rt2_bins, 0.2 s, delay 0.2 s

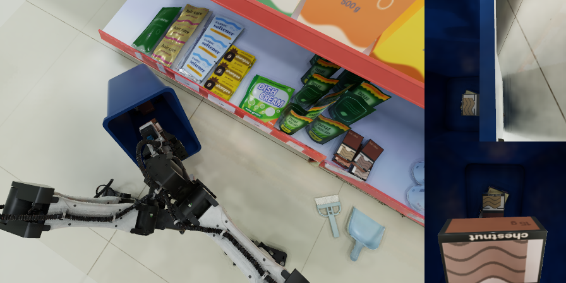R 228 161 225, 59 68 -43, 76 -65 3, 45. L 181 137 115, 94 17 -28, -24 -25 -94, 7. Camera 125 -35 861, 22 7 -97, 33 -95 0

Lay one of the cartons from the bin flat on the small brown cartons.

0 134 108 130 127 131 122 255 128 128 128 128 128 128 255
